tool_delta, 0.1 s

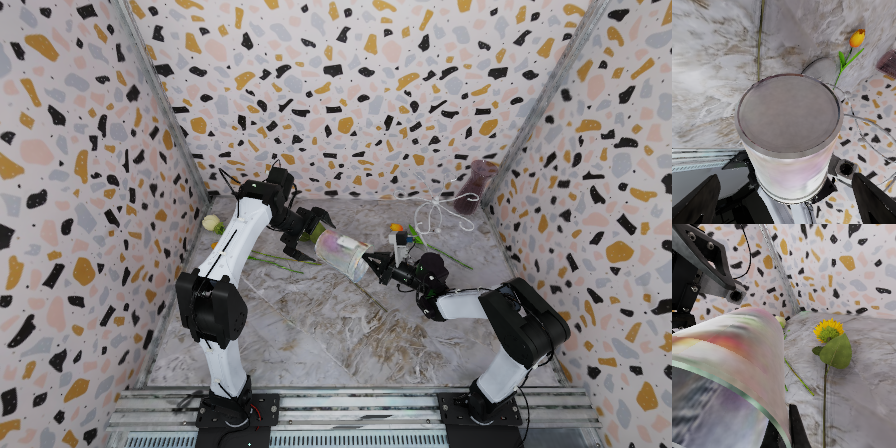R 112 707 482, -85 3 52, 48 41 77, 6. L -20 641 477, 65 75 7, 48 -49 73, 98. Camera 885, 2 76 65, 100 -3 0

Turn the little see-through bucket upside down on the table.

R500500500500500500494 L516504521499502502500
